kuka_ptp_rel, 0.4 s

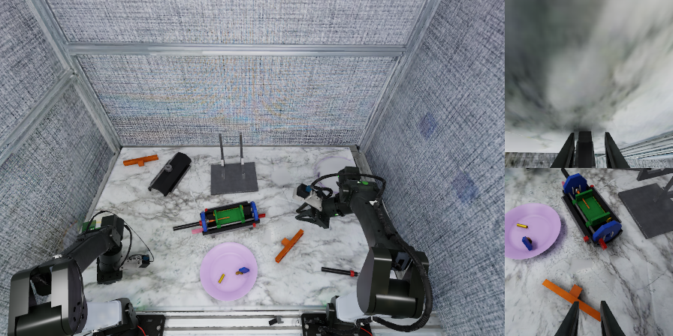R joints -6 85 65 -62 -48 -78, 288 -210 170, 19 73 -66, 97 -25 0, 22. L joints 14 78 33 -50 -23 84, 143 409 17, -15 36 -92, -94 -34 2, 27. Camera -126 -51 887, 65 -1 -76, -1 -100 1

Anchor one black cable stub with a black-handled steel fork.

R: GRIP(21.8)
L: PTP_REL {A1 0.14, A2 0.05, A3 -0.09, A4 0.24, A5 -0.01, A6 0.15}
L: GRIP(27.4)
